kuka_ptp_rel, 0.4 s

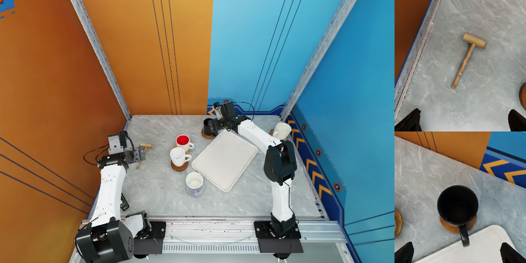R joints 26 122 106 -30 0 0, 524 -53 178, 65 30 -70, 43 -90 1, 92. L joints 15 63 55 -43 0 0, 294 380 198, 60 16 -78, 25 -97 0, 92. Camera -129 57 883, 64 0 -77, 0 -100 0

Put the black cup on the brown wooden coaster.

R: PTP_REL {A1 -0.03, A2 0.09, A3 0.26, A4 -0.42, A5 0.03, A6 0.03}
R: GRIP(92.7)
L: GRIP(92.5)
